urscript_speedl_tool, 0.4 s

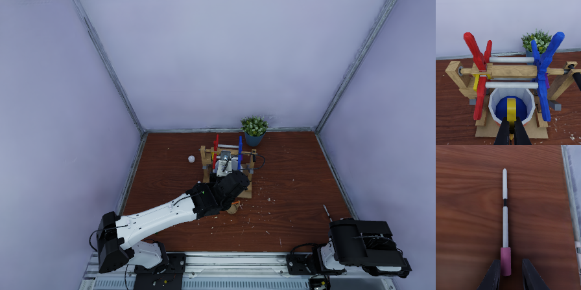R 510 874 203, 5 72 69, 99 -12 6, 27. L 15 608 384, 9 41 91, 100 0 -10, 8. Camera 895, -2 77 64, 100 3 0

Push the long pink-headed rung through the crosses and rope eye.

speedl(in_tool([0.002, 0.002, 0.000, 0.00, 0.00, 0.00]), a=5) # right
rq_move(181) # right
speedl(in_tool([-0.001, 0.000, 0.001, 0.01, 0.00, 0.00]), a=5) # left
rq_move(255) # left
